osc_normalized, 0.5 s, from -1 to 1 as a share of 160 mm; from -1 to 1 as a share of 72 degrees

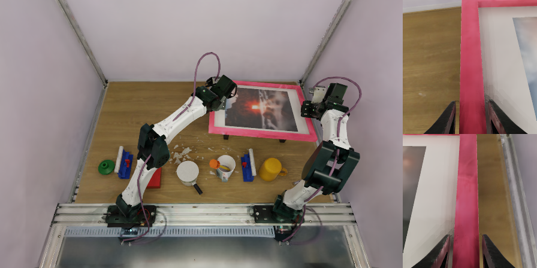R 414 -448 182, 65 -2 -76, -8 -100 -3, 21. L 453 -37 194, 68 -3 -73, -8 -100 -4, 21. Camera -173 16 950, 51 0 -86, 0 -100 0

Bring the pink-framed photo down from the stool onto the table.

[0.037, -0.010, 0.113, -0.016, -0.039, 0.002, 0.78, 0.015, -0.006, 0.067, -0.012, -0.024, 0.003, 0.78]
